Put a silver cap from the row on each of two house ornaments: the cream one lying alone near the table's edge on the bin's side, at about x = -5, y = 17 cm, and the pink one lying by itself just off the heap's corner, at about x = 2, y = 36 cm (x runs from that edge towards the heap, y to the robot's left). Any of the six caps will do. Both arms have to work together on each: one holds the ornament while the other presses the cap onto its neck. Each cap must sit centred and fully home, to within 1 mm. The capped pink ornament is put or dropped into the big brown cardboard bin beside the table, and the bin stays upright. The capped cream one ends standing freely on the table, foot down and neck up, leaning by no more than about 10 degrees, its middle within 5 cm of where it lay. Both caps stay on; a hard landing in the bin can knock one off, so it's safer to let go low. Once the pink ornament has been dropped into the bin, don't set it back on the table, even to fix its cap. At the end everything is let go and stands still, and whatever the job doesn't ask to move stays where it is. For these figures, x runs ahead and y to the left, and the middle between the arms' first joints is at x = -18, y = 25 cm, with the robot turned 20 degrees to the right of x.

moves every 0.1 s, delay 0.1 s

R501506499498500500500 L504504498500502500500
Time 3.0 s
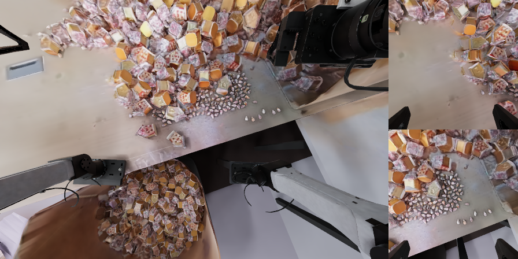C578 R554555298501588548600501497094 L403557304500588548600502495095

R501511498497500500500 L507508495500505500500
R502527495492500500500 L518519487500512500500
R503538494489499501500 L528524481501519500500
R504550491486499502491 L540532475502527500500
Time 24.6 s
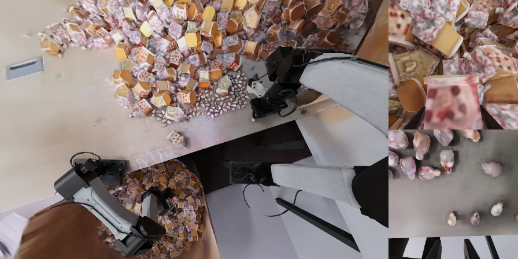C578 R567621285505599483596501529026 L464735173530590468426501432056

L495507507503500501527
L494505508503500502519
L495505508503499502500
L495505508503499502500
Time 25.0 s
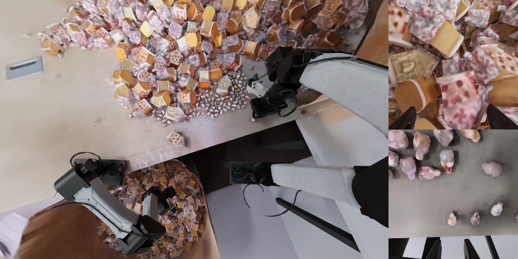C578 R567621285505599483596501529026 L464736173530590468426501433081

L495505508503499502500
L496504507
L497496506
L499487505
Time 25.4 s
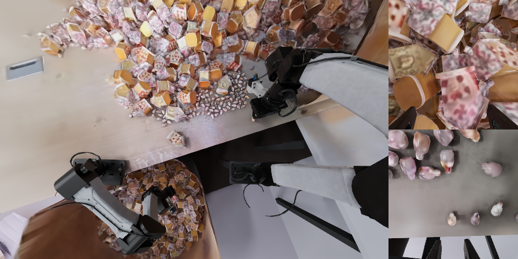C578 R567621285505599483596501529026 L463737174529591470426501433081

L502465502
L509443497498498498500
L520418487495498495500
L528406481493497493500
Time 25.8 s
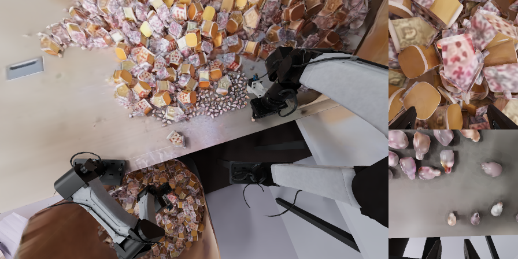C578 R567621285505599483596501529026 L457726181524594476426501432081

L527402483493496493500
L522404488494496494500
L517407494496496496500
L513409500498496498500
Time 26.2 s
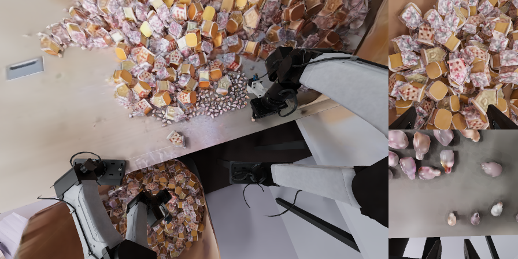C578 R567621285505599483596501529026 L463695178529591471428501430081

L511410503499496499500
L508411505500496500500
L503414510501497501500
L500416512502497503500
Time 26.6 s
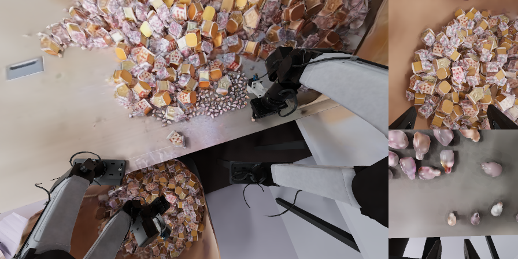C578 R567621285505599483596501529026 L468664177534589468431501428081

L497420523505496505500
L495423532508497508500
L499425550511497511500
L503424562512499514500
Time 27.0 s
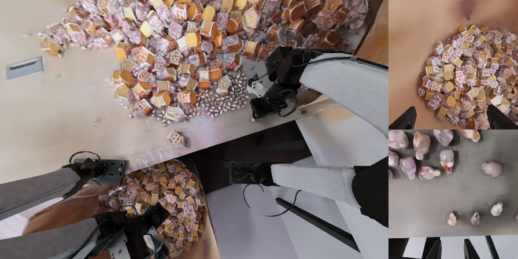C578 R567621285505599483596501529026 L472635182537588471435502424081

L503432577514501517500
L499441583515504520500
L495461583515506521500
L493474580513508521500
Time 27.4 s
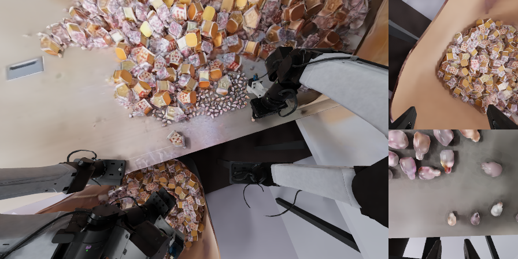C578 R567621285505599483596501529026 L482613208529594485441505419081

L495492575512510521500
L499501572510510520500
L505502570510510517500
L510500571510510514500
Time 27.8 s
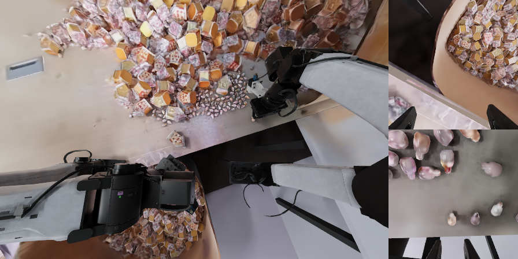C578 R567621285505599483596501529026 L485613234509599495439501421081

L512498566510509512500
L511497562510508511500
L505496545508507509500
L501495532506506507500
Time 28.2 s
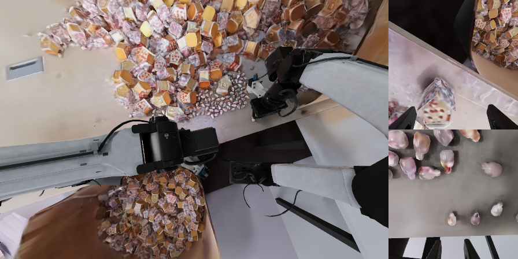C578 R567621285505599483596501529026 L490615254498600504436502423081

L497494516503505505500
L496493508502503503500
L496494503
L496494502
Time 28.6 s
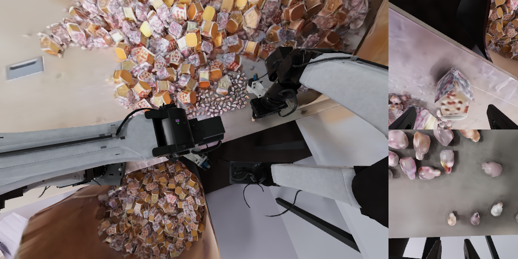C578 R567621285505599483596501529026 L490615258495600507433501426081

L497494502
L497494501
L498494501
L500495501
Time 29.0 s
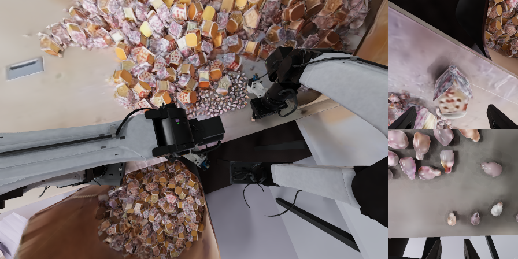C578 R567621285505599483596501529026 L489614258494600507433501426081

L500496501
L500497501
L500497501
L501497500
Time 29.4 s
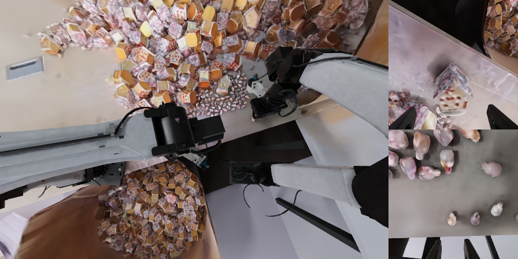C578 R567621285505599483596501529026 L489614258494600507433501426081

L501497500
L501498500
L501498500
L501498500
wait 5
R500502500 L499501500502500503500
R500503500500499500500 L499503501505500505500
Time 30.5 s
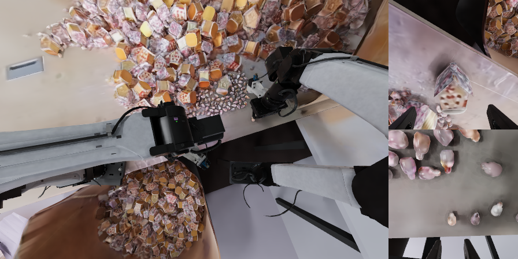C578 R567621285505599483596501529026 L489613258494600507433501426081

R499506500 L496507502511500512500
R499510500500498500500 L492513503516499519500
R499515500 L490521502515499521500
R499519499 L487526503513498519500
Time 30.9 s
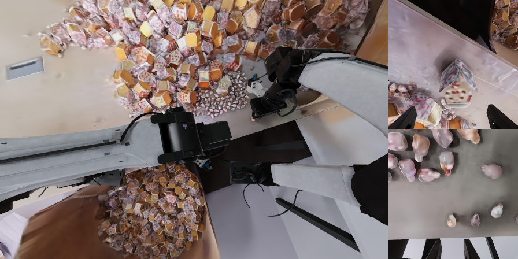C578 R567622286505599484596501529026 L491614259485597518431503427081

R499521498 L487525504509497514500
R499521499 L490524503506497509500
R499519500 L493525500504498506500
R499518500 L493528499502499506500
